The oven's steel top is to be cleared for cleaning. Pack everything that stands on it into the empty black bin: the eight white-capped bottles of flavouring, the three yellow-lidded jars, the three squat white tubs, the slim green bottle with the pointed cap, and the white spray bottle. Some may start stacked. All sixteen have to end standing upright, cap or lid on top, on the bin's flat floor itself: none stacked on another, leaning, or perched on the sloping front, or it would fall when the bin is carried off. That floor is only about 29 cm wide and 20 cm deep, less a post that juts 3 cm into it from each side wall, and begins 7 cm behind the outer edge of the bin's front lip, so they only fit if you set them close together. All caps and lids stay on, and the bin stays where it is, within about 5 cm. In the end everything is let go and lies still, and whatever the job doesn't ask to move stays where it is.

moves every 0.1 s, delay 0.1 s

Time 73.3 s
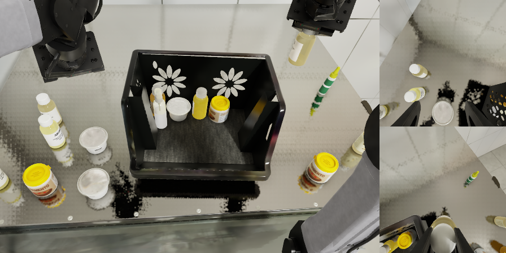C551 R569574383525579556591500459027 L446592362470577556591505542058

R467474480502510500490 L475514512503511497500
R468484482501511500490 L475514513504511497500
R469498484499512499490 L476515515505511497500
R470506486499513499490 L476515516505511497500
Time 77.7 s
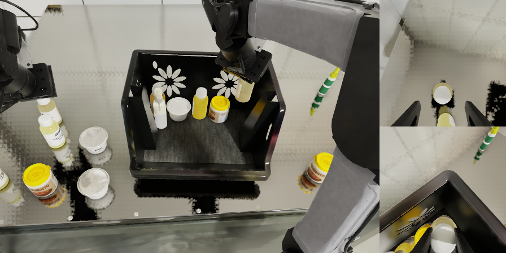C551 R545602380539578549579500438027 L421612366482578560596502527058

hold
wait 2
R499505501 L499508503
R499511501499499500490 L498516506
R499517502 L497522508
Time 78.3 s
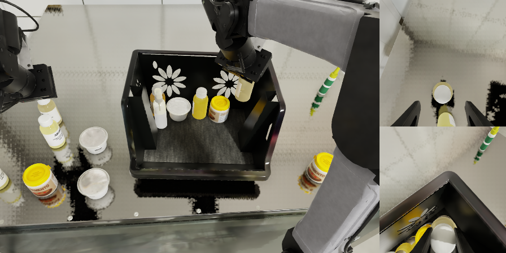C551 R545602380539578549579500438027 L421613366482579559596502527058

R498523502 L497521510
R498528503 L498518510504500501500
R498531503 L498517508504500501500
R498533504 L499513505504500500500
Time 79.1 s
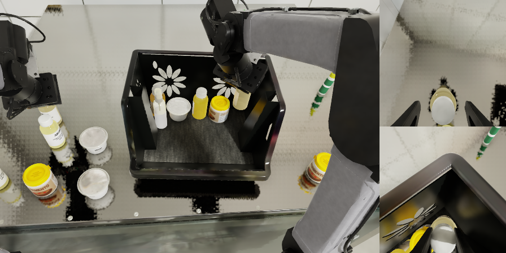C551 R545610380539578549579500438027 L420620369482579559596502527058

R498526503 L501505500
R498525502 L501504499
R499526501 L501502500
R499525500
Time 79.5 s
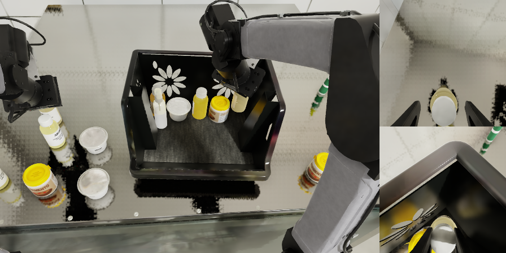C551 R544613381539578550578501438027 L420622369482578559596502527058

R499525501
R499525501
R499526500
R500524499497499500490
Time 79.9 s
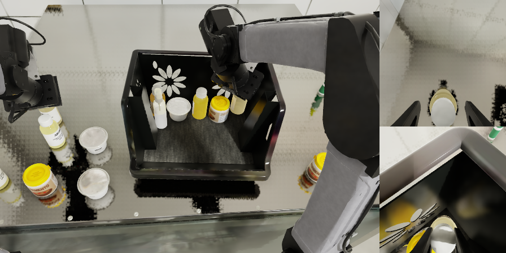C551 R544615381539577550578501438027 L420621369482578560596501527058

R500521499
R500519499
R500518499
R500518499
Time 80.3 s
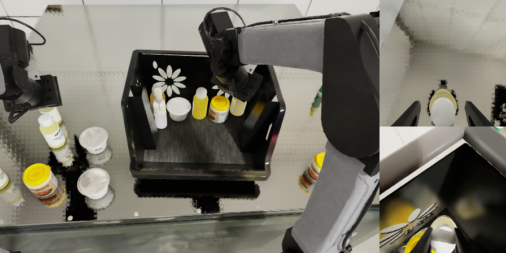C551 R544617381539578550578501438027 L420621369482578560596501527058

R500516499
R499510500
R499504501
hold
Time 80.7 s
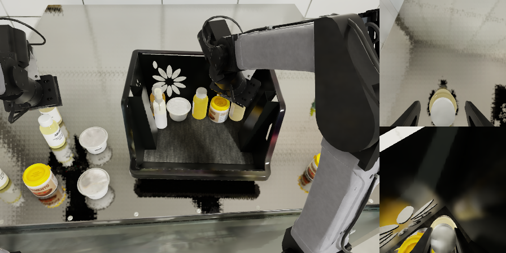C551 R544621381539578548579499438027 L420621369482578560596501527058

hold
hold
hold
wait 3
R501500499500500500514 L500500499500500500460
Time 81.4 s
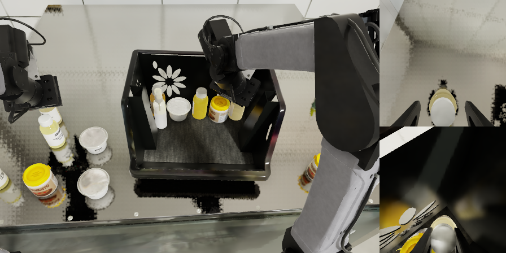C551 R544621381538579549579500439027 L420621369482578560596501527058

R501500499500500500513 L500500499500500500460
R501500499500500500512 L500500499500500500461
L500500500500500500474
L500500499500500500475
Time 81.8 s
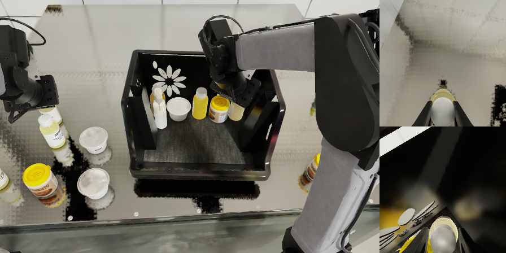C551 R544621381538579549579500439038 L420622369482578560596501527026

L500500499500500500475
R498491497 L500492499
R496482495 L500483499
R494468491 L504469499
R491452488 L508454499501502500490
R492433485 L518437502503506501490
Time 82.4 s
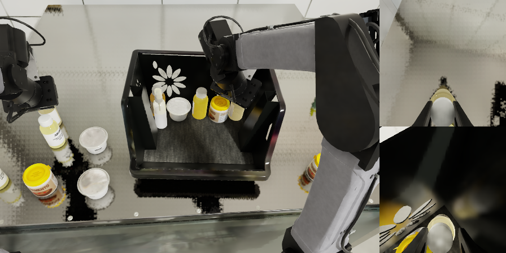C551 R544620380539579547579498439038 L420621367482580558596502527027

R492422480503500501500 L528424504506510502490
R501425472501499501500 L538423503507513501490
R511432466 L544428500506515501490
R518449465496499499508 L541440497504514501490
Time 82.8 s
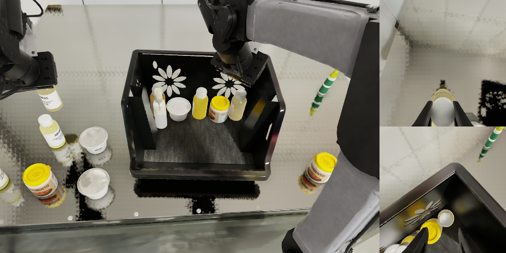C551 R542599378536578552580503440038 L427603368487578562598501520027

R521461467496498499508 L538447496503513501490
R519473472496497499505 L531455497503511502490
R523478472496497499511 L530454498504511502490
R525482471496496500511 L532451498505512501490
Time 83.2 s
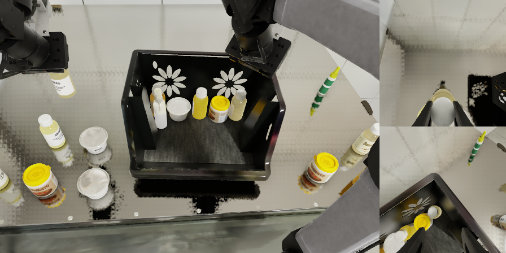C551 R548588370536578551580502441048 L438592367494578563600501508027

R522487474496496500506 L527454499506510501490
R525491470496495500510 L530452499506511501490
R526495469496495500510 L532453498506511501490
R530500465496494501515 L537451498506512501490
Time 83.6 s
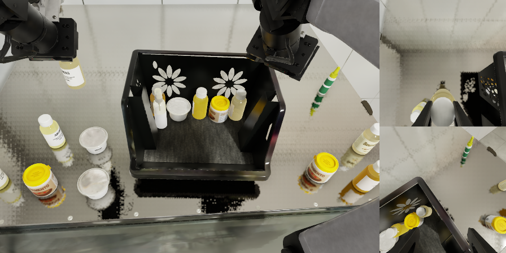C551 R556585364535579550581501442063 L446584367500577563600501499027

R530500466497494501510 L540453498507513500490
R528506468498493502516 L541459498506513500490
R524509472499493502511 L541464498505513500490
R521514476500492502506 L543468498504513500490
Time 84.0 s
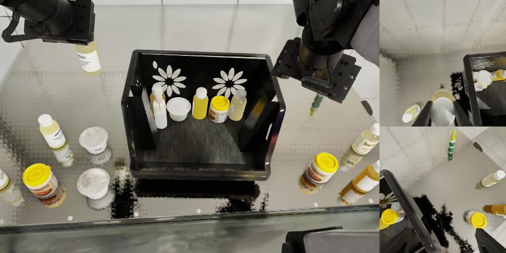C551 R569587352535581547582498442082 L458574366508575566599500488027

R518515480501491502500 L545473499504513501490
R516518483502491502500 L546482500502513501490
R514520485503491502500 L547489500502513501490
R512522488504491502500 L545494500502512501490
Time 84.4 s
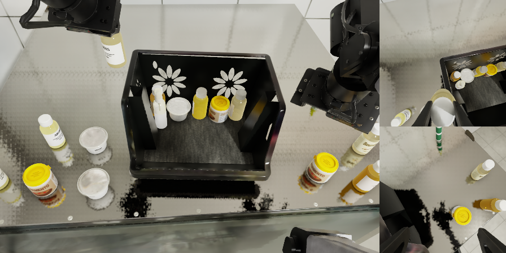C551 R578596342533584544583497444085 L471569364517574565597500475027

R511523490505491502500 L545496500503512500490
R509523492505491502500 L544498501503511500490
R509524494506491502500 L544501502504511500490
R507524498506491501500 L544504504504511500490
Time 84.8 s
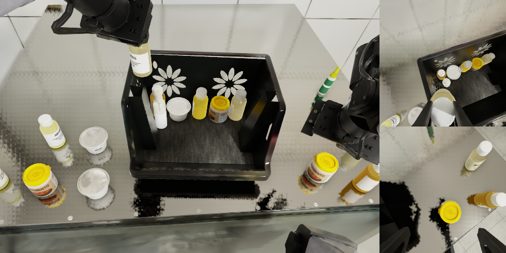C551 R584607334531585542584497446085 L484572362524576560593500463027

R507524500506491501500 L545507506505510499490
R504518506507491500500 L545511507505510499490
R503512509508492500500 L545515507504510499490
R501505514509493499500 L545515508504510499490
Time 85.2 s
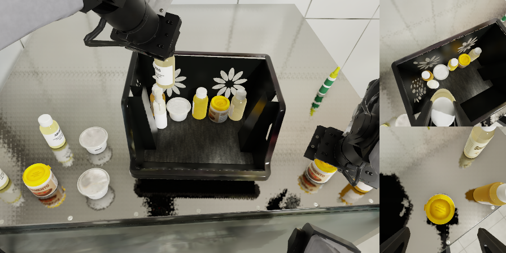C551 R587619330527587541586498448085 L496577359529578556588500453027

R501502515508494499500 L545514508505511498490
R500498514508496499500 L545515508505511498490
R499495512507497500500 L546516507505512498490
R498495510505497500500 L548516507505513498490
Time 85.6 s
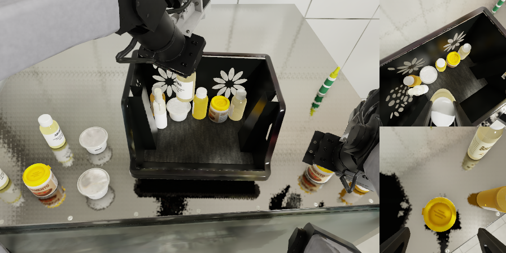C551 R588622331527585545587498451085 L507585359533579551583501445027

R498494509505498500500 L548516507505514498490
R498494508504498501500 L547517508505514498490
R498495508504498501500 L546519509504514498490
R498496507504498501500 L545521511505513497490
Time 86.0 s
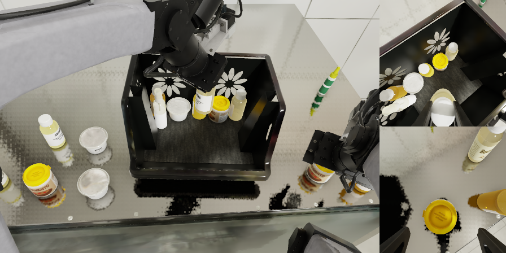C551 R588621332527585546588499452085 L518594359538580546577501436027

R498496505503498500500 L542520512505512497490
R499497503 L534509511506510496490
R499498501 L530507512506508495490
L527505512507507495490
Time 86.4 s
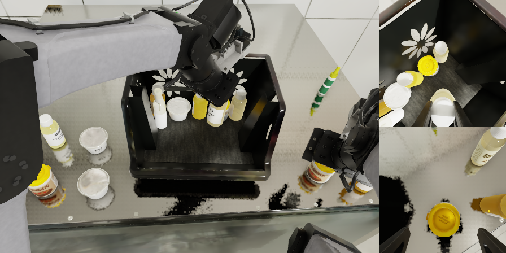C551 R588621333526584549588500453085 L525604360541582541571500429027

L526508512506506495490
L523508509505506497490
L520509508504505497490
L518507507505505497490
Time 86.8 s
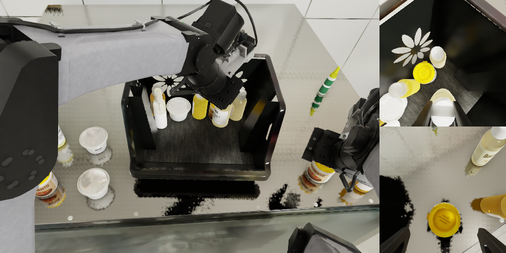C551 R587621333526583549588500453085 L529607362543581541569500428027

L518506507505504497490
L517506507504504497490
L517505507504504497490
L517505507504504497490
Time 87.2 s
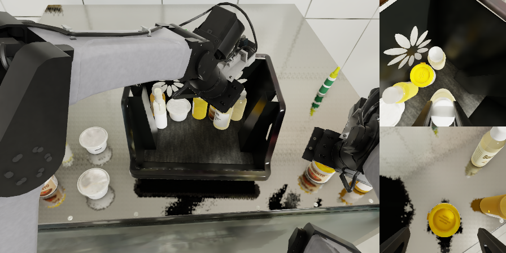C551 R587620333526583549588500453085 L530610362543580541568500427027

L516506507504503497490
L515504506504503497490
L514502505504503498490
L514499504504503498490
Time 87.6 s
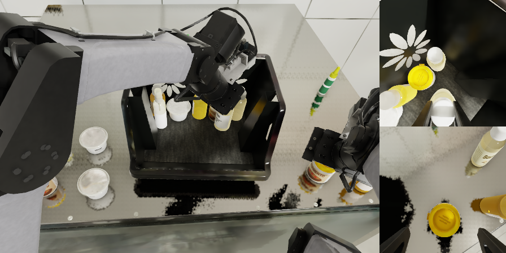C551 R587620333526583549588500453085 L530613363544580541568500427027

L514498504504503497490
L514498504504503497490
L513498505504503498490
L511498503503503498490
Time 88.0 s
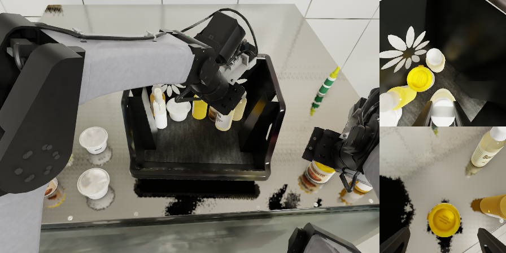C551 R587620333526583549588500453085 L532613364545579541568500426027

L508498503502502499490
L505494503
L503493503
L503493503
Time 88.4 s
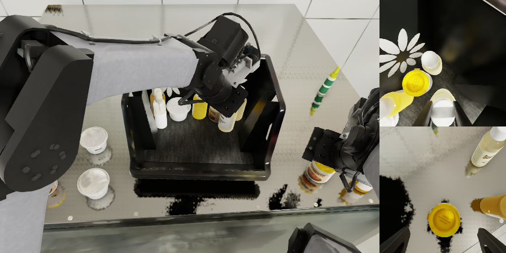C551 R587620333526583549588500453085 L533614364545579541566501425027

L502493503
L502494502
L501497501
hold
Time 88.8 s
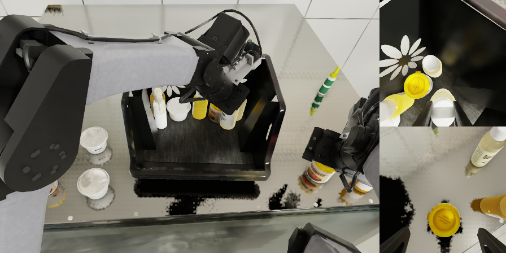C551 R587620333526583549588500453085 L534612364546578542566501425027

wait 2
R502506502 L504506504
R503512503 L508511508500501500490
R502512503 L507511507
R502516505 L506512506
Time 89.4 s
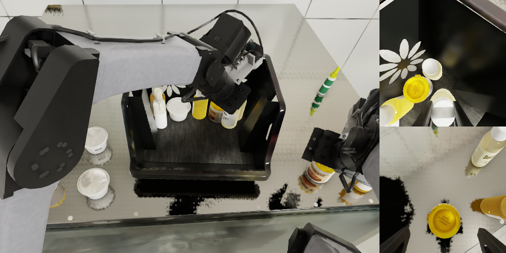C551 R588622333526583549588500453085 L535614366547578542566501425027

R504515506 L506509506
R504516507 L507506508
R504514507 L507506507
R504512507 L506506506
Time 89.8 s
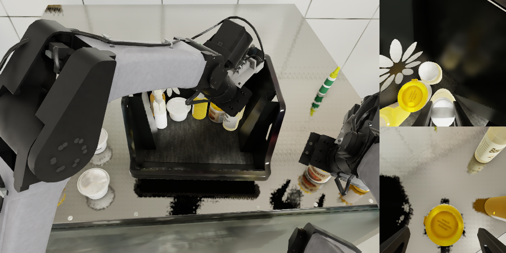C551 R588626334525584548588500453085 L537617368546578541565501424027

R504510506 L505506505
R503511506 L504504504
R503511505 L502502502
R502510504
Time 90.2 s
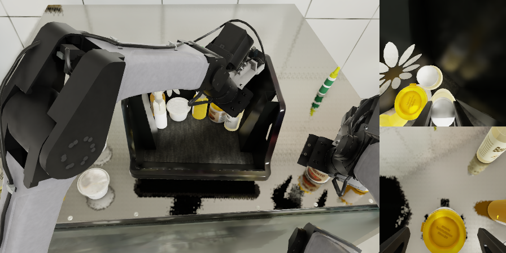C551 R588629335526583549588500453085 L538619369546578541565501424027

R502507503
R502505503
R501504502
R501505501
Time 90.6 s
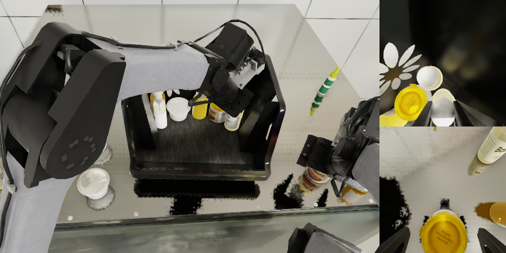C551 R589630336526583549588500453085 L538619369547578542565501424027

R500505501
R500505501
R500505500
R500503500
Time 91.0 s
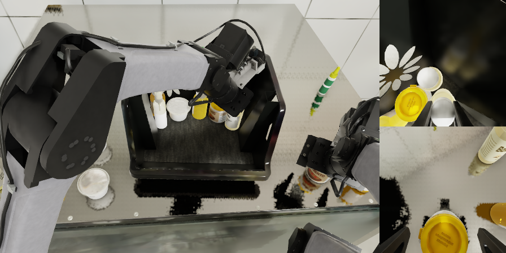C551 R589630336526583549588500453085 L539619369547578542565501424027

hold
hold
hold
hold
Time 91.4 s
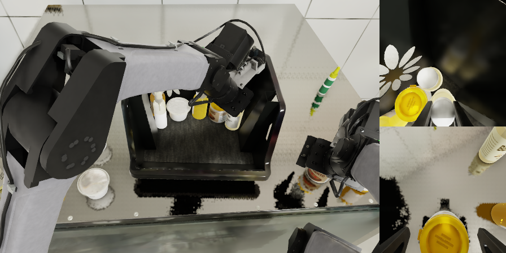C551 R589631336526583549588500453085 L539619369547578542565501424027

hold
R500500499500501501460 L500501500500500500514
R500500499500501501460 L500501500500500500513
R500500500500500500460 L500501500500500500512
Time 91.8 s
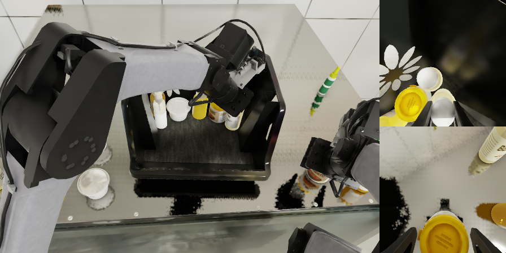C551 R589631336526583549588500453060 L539619369547577542565502424033

R500500500500500500460 L498503498
R500500500500500501460 L498504497
R500500500500500500460 L498504497
R500495500 L496496496
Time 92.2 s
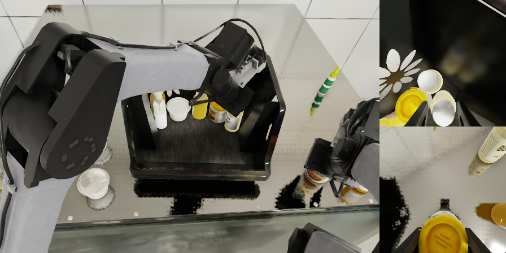C551 R589631336526583549588500453052 L539618370548577543565502424038

R500490500 L493488494
R498484499 L484482487499498501500
R497478498 L475476480498497501500
R493470497500500501490 L465471473498495501500
R492463498 L461468471499494501500
R486462496501500500490 L459473470498492501500
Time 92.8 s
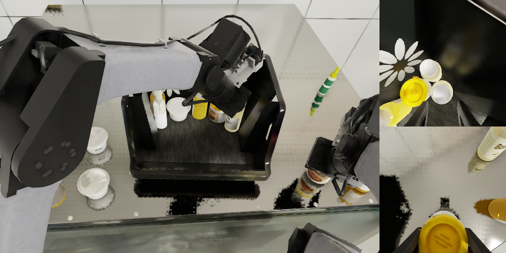C551 R588627335525584548589500454052 L535614365548577543565502424038

R482465492499501501490 L457480469497491502500
R479468488 L455485469496490503505
R479470485497502501490 L453487470496489503505
R479470483497503501490 L451488472497488503508
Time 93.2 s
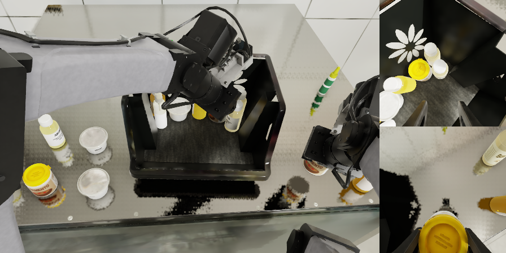C551 R581619334522584549590502457052 L526606356548576544567501426042

R479471482497503500490 L450489472497487503506
R477471481497504500490 L449491472497487504508
R477472479497504500490 L448493472497486504505
R475472478496505500490 L448495472497486504508
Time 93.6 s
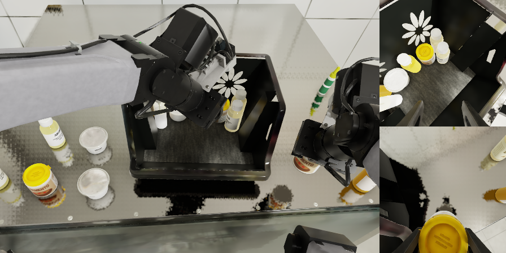C551 R572612331518586547592502460052 L517602347546576546571500429052

R475472477496505500490 L446498472496486504506
R472474479497505500490 L446500473496486504509
R472478480497507500490 L445501473496486504506
R472484487497508499490 L445503473496486504508
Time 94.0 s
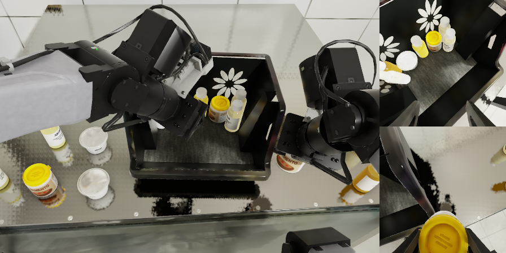C551 R559605327514588546594504465052 L505598339542576549576500435062

R473487493497509498490 L445505473496486504506
R476492504499509497490 L444507474496486504509
R477493512502509497490 L443509475496487505506
R479496520504509497490 L442511477496487505508
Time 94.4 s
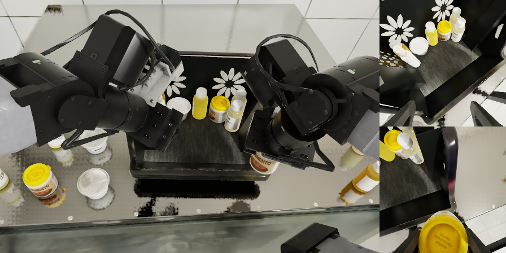C551 R545604326513591540594501467052 L493597332539576553581500441073

R478496527507507498490 L443512478496487505505
R478497535509506499490 L444514479496488505508
R478498539510504499490 L446515479496490505506
R479500542511504499490 L446517481495492504505
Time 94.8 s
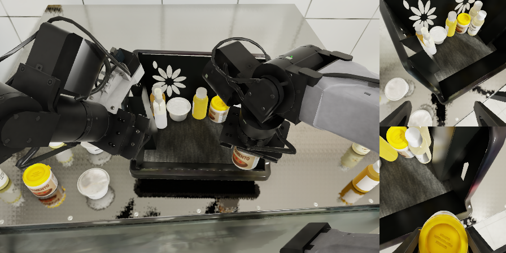C551 R538609332517591537593498463052 L478596329531575558588501452083

R479501544511503499490 L449518480495494503500
R481503546512502499490 L453520480495495503500
R482504547512502499490 L457521480495497502500
R484505548512502498490 L460522481495498502500
